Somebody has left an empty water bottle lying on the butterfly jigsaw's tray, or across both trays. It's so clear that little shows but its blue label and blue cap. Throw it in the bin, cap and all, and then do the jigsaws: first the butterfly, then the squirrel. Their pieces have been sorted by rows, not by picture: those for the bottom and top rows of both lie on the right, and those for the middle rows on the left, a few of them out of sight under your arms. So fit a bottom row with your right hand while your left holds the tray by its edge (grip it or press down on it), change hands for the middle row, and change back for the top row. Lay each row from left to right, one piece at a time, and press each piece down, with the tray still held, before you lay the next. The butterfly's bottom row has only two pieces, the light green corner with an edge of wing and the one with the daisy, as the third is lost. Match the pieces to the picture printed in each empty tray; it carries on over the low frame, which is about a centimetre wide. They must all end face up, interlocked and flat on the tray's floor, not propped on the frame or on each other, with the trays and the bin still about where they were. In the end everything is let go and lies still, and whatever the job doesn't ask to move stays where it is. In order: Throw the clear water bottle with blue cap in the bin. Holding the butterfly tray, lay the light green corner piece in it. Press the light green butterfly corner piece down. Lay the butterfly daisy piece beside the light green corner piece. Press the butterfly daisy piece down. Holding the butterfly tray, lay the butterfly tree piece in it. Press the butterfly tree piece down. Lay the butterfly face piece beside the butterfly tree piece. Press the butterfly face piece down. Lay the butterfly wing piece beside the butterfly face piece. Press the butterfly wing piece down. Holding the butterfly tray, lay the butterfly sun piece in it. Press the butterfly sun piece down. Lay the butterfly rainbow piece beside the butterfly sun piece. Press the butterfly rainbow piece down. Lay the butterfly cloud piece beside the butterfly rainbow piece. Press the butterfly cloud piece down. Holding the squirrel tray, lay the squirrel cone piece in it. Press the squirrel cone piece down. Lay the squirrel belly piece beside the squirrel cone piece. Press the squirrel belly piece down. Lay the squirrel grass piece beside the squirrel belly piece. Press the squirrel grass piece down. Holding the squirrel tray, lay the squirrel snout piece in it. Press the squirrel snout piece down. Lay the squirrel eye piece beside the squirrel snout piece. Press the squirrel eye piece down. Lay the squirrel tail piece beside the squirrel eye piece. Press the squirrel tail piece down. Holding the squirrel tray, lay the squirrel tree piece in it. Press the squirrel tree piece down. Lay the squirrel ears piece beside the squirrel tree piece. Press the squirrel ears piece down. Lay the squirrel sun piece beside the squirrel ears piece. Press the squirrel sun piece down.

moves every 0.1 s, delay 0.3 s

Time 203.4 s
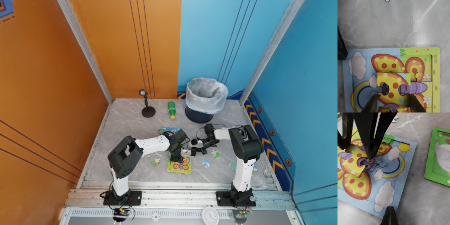C551 R535718349419556482479500598000 L521715334538592491485496401038

R508513496499500492500 L509502504502498496500
R508513496499500492500 L510502503502499496500
R508513496499500492500 L511500503502499496500
R508513496499500492500 L512498505503499496500
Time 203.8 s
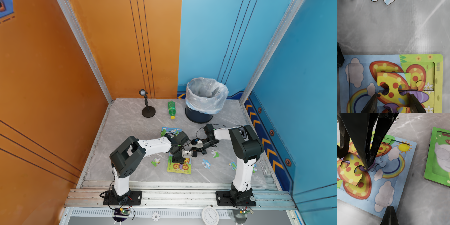C551 R535718349419556482479500598000 L522718334538592492486497401038

R508513496499500492500 L511496505503499496500
R508513496499500492500 L510494505502499496500
R508513496499500492500 L509493505502499496500
R508513496499500492500 L509493505502499496500
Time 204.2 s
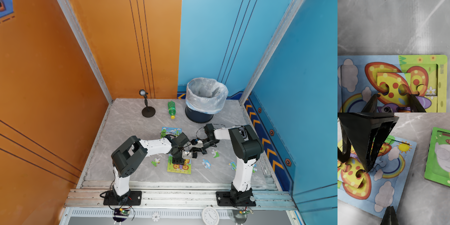C551 R535718349419556482479500598000 L522720333538592492487497401038

R508513496499500492500 L509492504502499496500
R508513496499500492500 L509492504502499496500
R508513496499500492500 L508493504502500497500
R508513496499500492500 L506493503
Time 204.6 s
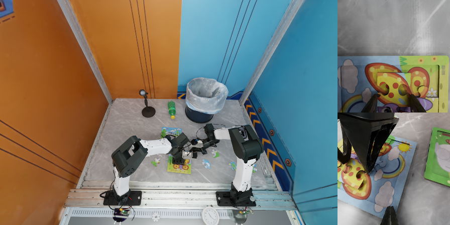C551 R535718349419556482479500598000 L523720334539592492487497401038

R508513496499500492500 L505494503
R508513496499500492500 L505494503
R508513497499500492500 L504494503
R508513496499500492500 L504494502
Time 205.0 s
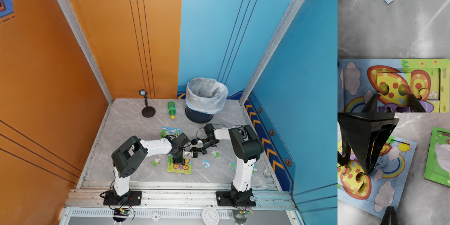C551 R535718349419556482479500598000 L524720334540591493487498401038

R508513496499500492500 L503495502
R508513496499500492500 L502497501
R508513496499500492500 L501498500
R508513496499500492500 L500498500
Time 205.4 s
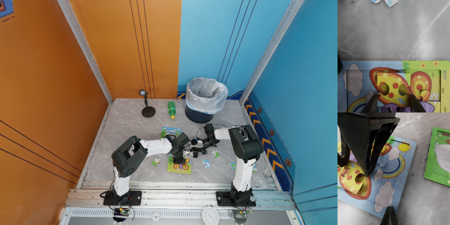C551 R535718349419556482479500598000 L525719334541591494487499401038

R508513496499500492500
R508513496499500492500
R508513496499500492500
R508513496499500492500 L500499499
R508513496499500492500 L500500498499499500500
R508513497499500492500 L500501498
R508513496499500492500 L500502498
R508513496499500492500 L500503498
R508513496499500492500 L500504498
R508513496499500492500 L500504499
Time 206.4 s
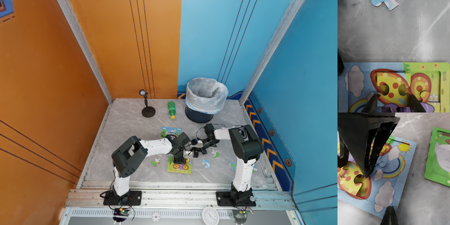C551 R535718349419556482479500598000 L525718334541591494488499401038

R508513497499500492500 L499505499
R508513496499500492500 L499505499
R508513496499500492500 L498505498
R508513496499500492500 L498505498
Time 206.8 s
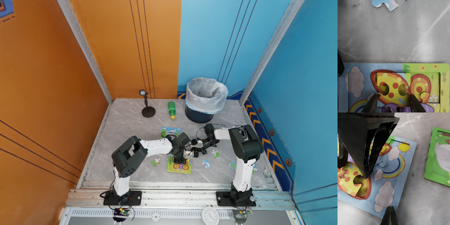C551 R535718349419556482479500598000 L525718334542591494488499401038

R508513497499500492500 L498505498
R508513496499500492500 L498506498
R508513496499500492500 L497506497
R508513496499500492500 L497506497
R508513496499500492500 L497505497
R508513496499500492500 L498504498
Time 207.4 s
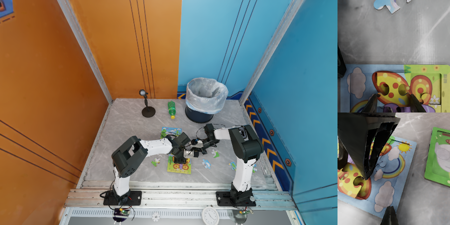C551 R535718349419556482479500598000 L526718335542590495488500401038

R508513496499500492500 L499503498
R508513496499500492500 L499503499
R508513496499500492500 L499502499
R508513496499500492500 L499502499
R508513497499500492500 L499502499
R508513496499500492500 L499502499
R508513496499500492500 L499502499
R508513496499500492500
R508513496499500492500
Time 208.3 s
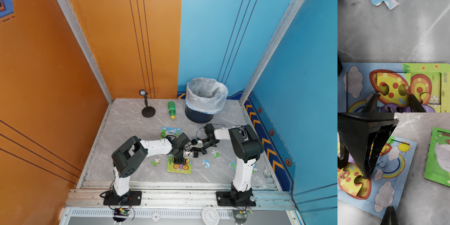C551 R535718349419556482479500598000 L525719334542591494488499401038

R508513496499500492500
R508513496499500492500
R508513496499500492500 L501500500500500500514
R508513496499500492500 L501500500500500500507
R508513496499500492500
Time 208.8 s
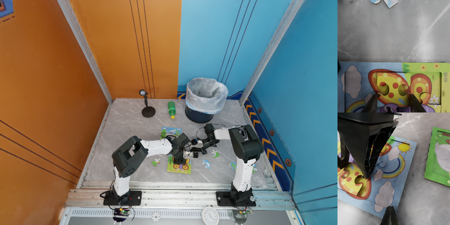C551 R535718349419556482479500598000 L525720334541591494488499401038

R508513496499500492500
R508513497499500492500
R508513496499500492500
R508513496499500492500
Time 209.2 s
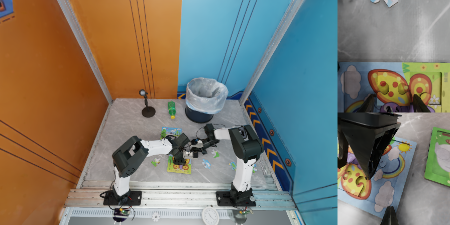C551 R535718349419556482479500598000 L525720334541591494488498401046

R508513496499500492500 L501493501500500502500
R508513496499500492500 L500488501501500505500
R508513496499500492500 L501485501501500510500
R508513496499500492500 L500485503503499514500
R508513496499500492500 L497492503503499518500
R508513496499500492500 L491499502503498521500
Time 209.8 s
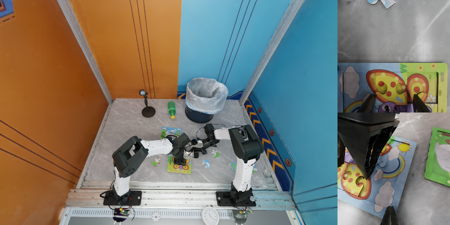C551 R535718349419556482479500598000 L526718333539592493487498401046

R508513496499500492500 L487506501502498517495
R508513496499500492500 L486509502502498512495
R508513497499500492500 L486509503502498508494
R508513496499500492500 L490509504502498506494
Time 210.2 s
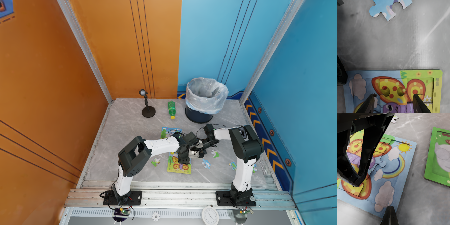C551 R535718349419556482479500598000 L529716333527596495486498401044

R508513496499500492500 L491509503501498505494
R508513496499500492500 L492509503501498504494
R508513496499500492500 L493508503502498503494
R508513496499500492500 L493508504502499503494
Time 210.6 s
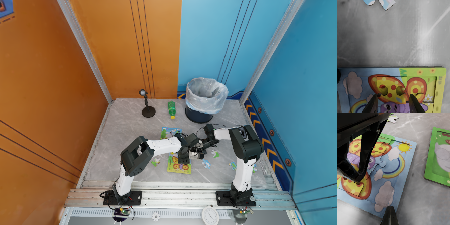C551 R535718349419556482479500598000 L527718333523597495487498401035

R508513497499500492500 L494507504502499503494
R508513496499500492500 L495506504502499503494
R508513496499500492500 L494506504502499503494
R508513496499500492500 L493506503502499504494
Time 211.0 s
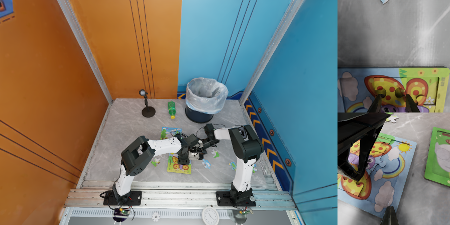C551 R535718349419556482479500598000 L527720333522597494487497401026

R508513496499500492500 L493509503501499504494
R508513496499500492500 L493512502500499505494
R508513497499500492500 L493512501500499505494
R508513496499500492500 L492514500499499506494
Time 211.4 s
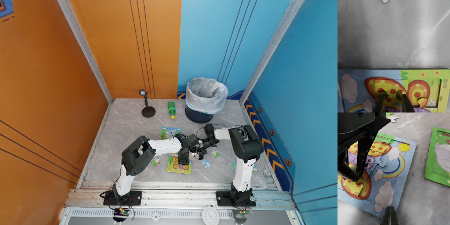C551 R535718349419556482479500598000 L527720333522597495487498401018

R508513496499500492500 L491516498498499507495
R508513496499500492500 L490516498498499507495
R508513496499500492500 L489515497498499507495
R508513497499500492500 L488515497498499507495
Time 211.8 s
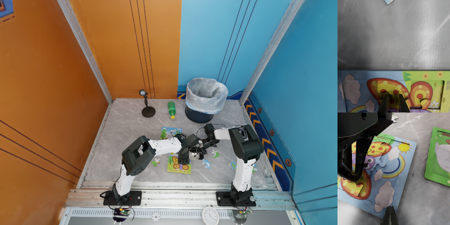C551 R535718349419556482479500598000 L527720334523597496488499401009

R508513496499500492500 L487515496498500508500
R508513496499500492500 L487515496498500508500
R508513496499500492500 L487515496498500508500
R508513497499500492500 L487515496498500507500
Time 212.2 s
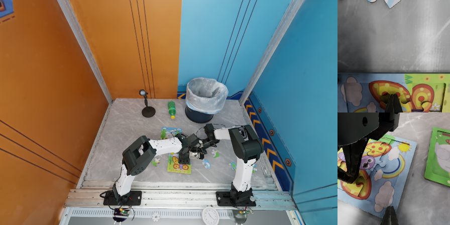C551 R535718349419556482479500598000 L528720334523597496488499401000

R508513496499500492500 L487515496498500507500
R508513496499500492500 L487515496498500507500
R508513496499500492500 L487515496498500507500
R508513496499500492500 L487515496498500507500
R508513497499500492500 L487515496498500507500
R508513497499500492500 L487515496498500507500
R508513496499500492500 L487515496498500507500
R508513496499500492500 L487515496498500507500
R508513496499500492500 L493503499500500503500
R508513496499500492500 L499492502502500500500
R508513496499500492500 L504481505503500496500
R508513497499500492500 L510470507505500493500
R508513497499500492500 L511467508506500492500
R508513496499500492500 L512463509506500491500
R508513496499500492500 L511464508506500491500
R508513496499500492500 L511467508505500492500
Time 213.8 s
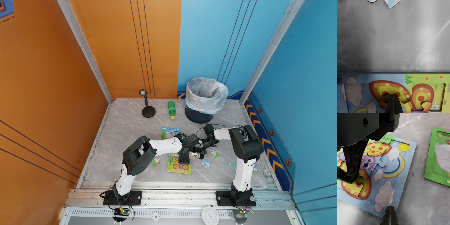C551 R535718349419556482479500598000 L528720334523597496488499401000

R508513496499500492500 L510470508505500492500
R508513497499500492500 L510471508505500492500
R508513496499500492500 L511471508505500492500
R508513496499500492500 L511471508505500492500
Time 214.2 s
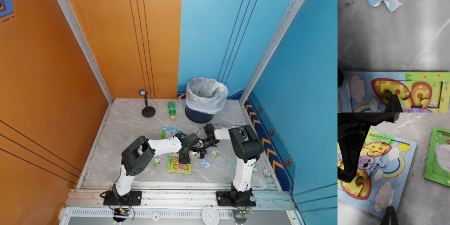C551 R535718349419556482479500598000 L528718334524597497488499401000

R508513496499500492500 L506473507504500489540
R508513496499500492500 L501478506502500487540
R508513496499500492500 L490495499497501488532
R508513496499500492500 L480515494493502492509
R508513497499500492500 L480523492492502495505
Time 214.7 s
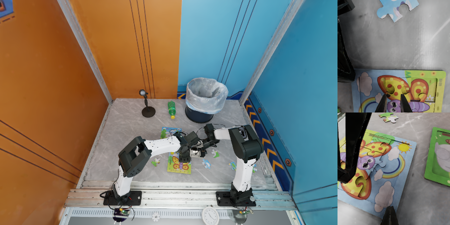C551 R535718349419556482479500598000 L531709336534594501489505401039

R508513496499500492500 L489521493495503496500
R508513496499500492500 L497516494497503497500
R508513496499500492500 L500515496499503498500
R508513497499500492500 L498516496
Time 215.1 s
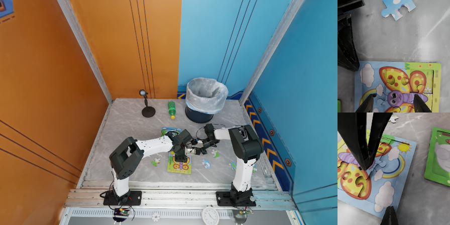C551 R535718349419556482479500598000 L525712335540592496490500401048

R508513497499500492500 L495520495
R508513496499500492500 L494522495497502502500
R508513496499500492500 L494522495497502502500
R508513496499500492500 L494521495497501503500
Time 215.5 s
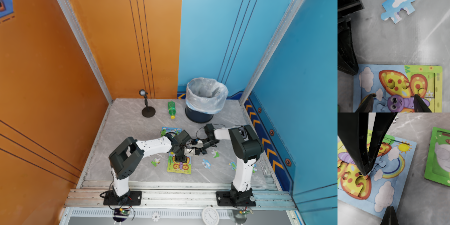C551 R535718349419556482479500598000 L527712335543590497489502401048

R508513496499500492500 L492521494497501503500
R508513496499500492500 L491522494496501504500
R508513497499500492500 L491521493496501504500
R508513496499500492500 L492520494496501504500
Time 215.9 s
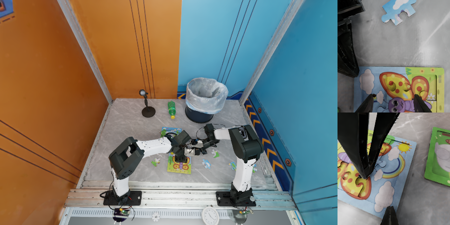C551 R535718349419556482479500598000 L527712336545589497489503401048

R508513496499500492500 L492519494497501504500
R508513497499500492500 L494514496497501503500
R508513496499500492500 L497507498
R508513496499500492500
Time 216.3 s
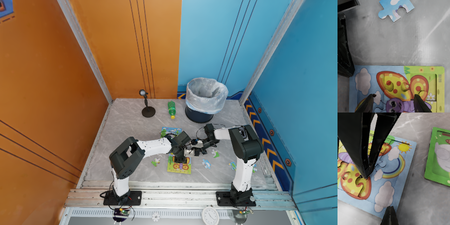C551 R535718349419556482479500598000 L526716334543590495488500401048

R508513496499500492500
R508513496499500492500
R508513496499500492500
R508513496499500492500
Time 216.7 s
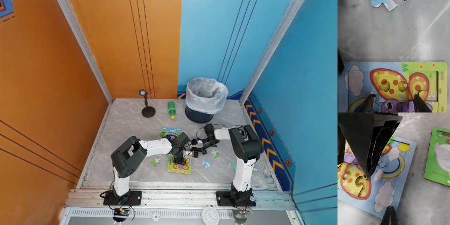C551 R535718349419556482479500598000 L525718334542591493487499401048

R508513496499500492500 L500502500
R508513496499500492500 L499504501501500501500
R508513496499500492500 L499505501
R508513496499500492500 L499506500
R508513496499500492500 L499507500
R508513496499500492500 L498507500
R508513496499500492500 L498506500
R508513496499500492500 L498505500
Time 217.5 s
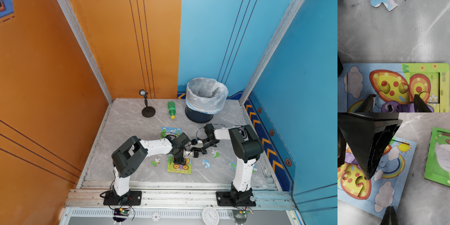C551 R535718349419556482479500598000 L525719334542591494487499401048

R508513496499500492500 L498504500
R508513496499500492500 L498504500
R508513496499500492500 L498503499
R508513496499500492500 L498503499
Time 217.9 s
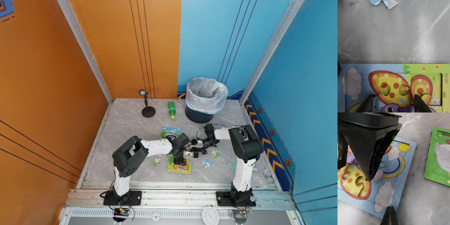C551 R535718349419556482479500598000 L525720334542591494487499401048

R508513496499500492500 L498503499
R508513496499500492500 L498502500
R508513496499500492500
R508513497499500492500
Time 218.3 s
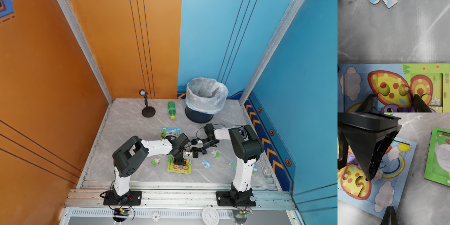C551 R535718349419556482479500598000 L525720334542591493487499401048

R508513497499500492500
R508513496499500492500
R508513496499500492500
R508513496499500492500
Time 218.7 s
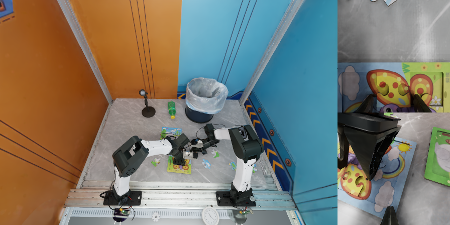C551 R535718349419556482479500598000 L525721334541591494487499401048

R508513496499500492500
R508513496499500492500 L500499500499500500495
R508513496499500492500 L500499500499500500495
R508513496499500492500 L501499500499500500494
R508513496499500492500 L501499499499500500494
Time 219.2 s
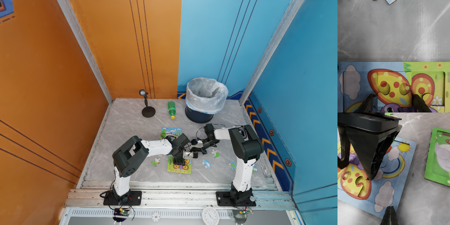C551 R535718349419556482479500598000 L524721334541591494488499401046

R508513496499500492500 L501499499499500500494
R508513497499500492500
R508513496499500492500
R508513496499500492500
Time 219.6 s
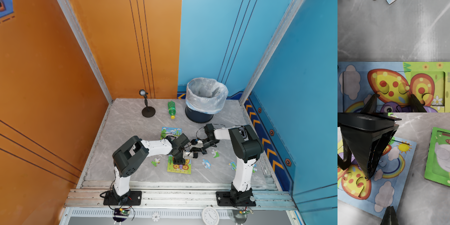C551 R535718349419556482479500598000 L524721334541591494488499401039

R508513496499500492500
R508513496499500492500 L501492500501500498495
R508513496499500492500 L501484500502500497507
R508513497499500492500 L501485500502500497500
R508513497499500492500 L501485500502500497500
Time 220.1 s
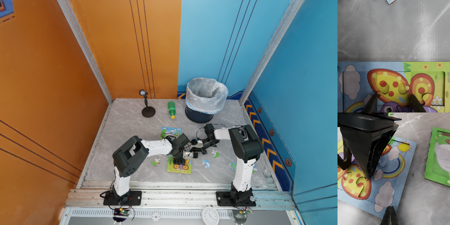C551 R535718349419556482479500598000 L524721334541591494488499401038

R508513496499500492500 L501486501502500496500
R508513497499500492500 L502486501503500496500
R508513497499500492500 L502486501502500496500
R508513496499500492500 L502489500502500497500
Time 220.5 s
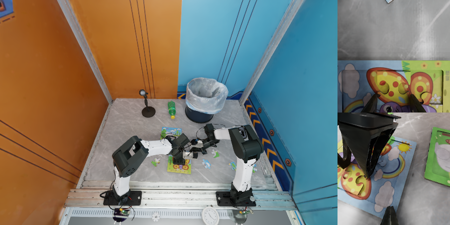C551 R535718349419556482479500598000 L524721334540591494488499401038

R508513497499500492500 L501495500499500496500
R508513496499500492500 L500499499496500494500
R508513496499500492500 L500502499496500495500
R508513496499500492500 L502503501498500495500
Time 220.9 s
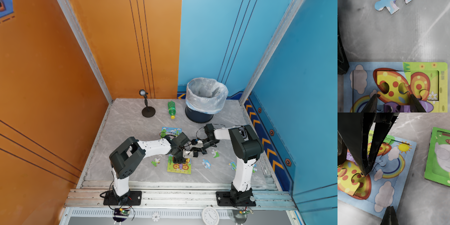C551 R535718349419556482479500598000 L525716334544590496487502401038

R508513496499500492500 L504502501500501496500
R508513496499500492500 L504503501500501497500
R508513496499500492500 L503503502
R508513496499500492500 L502503502
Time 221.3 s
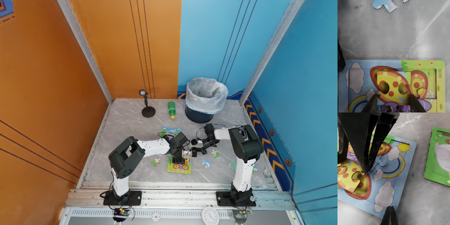C551 R535718349419556482479500598000 L524717334546589493488498401038

R508513497499500492500 L502503502
R508513497499500492500 L501503502
R508513496499500492500 L501503502
R508513496499500492500 L501503501
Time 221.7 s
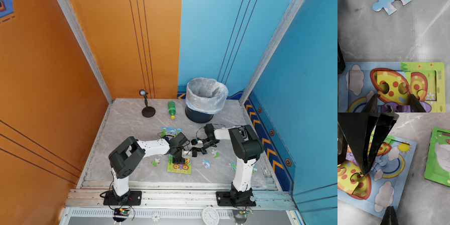C551 R535718349419556482479500598000 L525717334547588493488498401038

R508513496499500492500 L501504501
R508513496499500492500 L500504500
R508513496499500492500 L500504500
R508513496499500492500 L499504500
R508513496499500492500 L499504499
R508513496499500492500 L499504499
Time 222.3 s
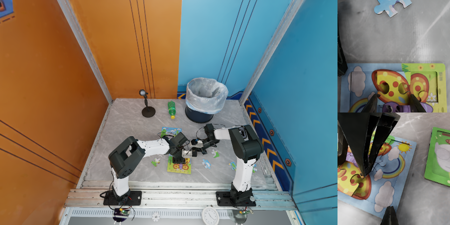C551 R535718349419556482479500598000 L525717334548587493487499401038

R508513496499500492500 L499504499
R508513496499500492500 L499502499
R508513496499500492500 L500501500
R508513496499500492500
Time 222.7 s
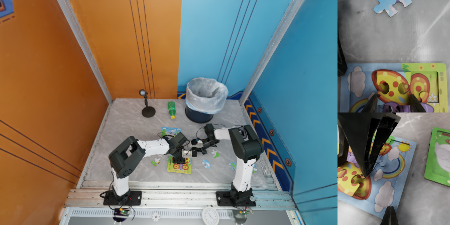C551 R535718349419556482479500598000 L525718334548587493487499401038

R508513496499500492500
R508513496499500492500 L499500499
R508513496499500492500 L497500499499499500500
R508513497499500492500 L497501499
R508513496499500492500 L498501500
R508513496499500492500 L500500500
R508513496499500492500 L501500500
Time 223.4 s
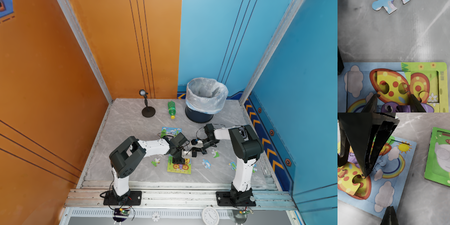C551 R535718349419556482479500598000 L524719334547588492487498401038

R508513496499500492500 L501501500
R508513496499500492500
R508513496499500492500
R508513496499500492500
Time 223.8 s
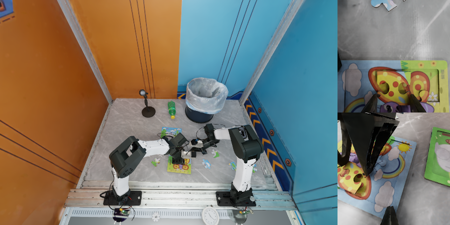C551 R535718349419556482479500598000 L524719334547588492487498401038

R508513497499500492500
R508513497499500492500
R508513496499500492500
R508513496499500492500
R508513496499500492500
R508513497499500492500
R508513496499500492500
R508513496499500492500
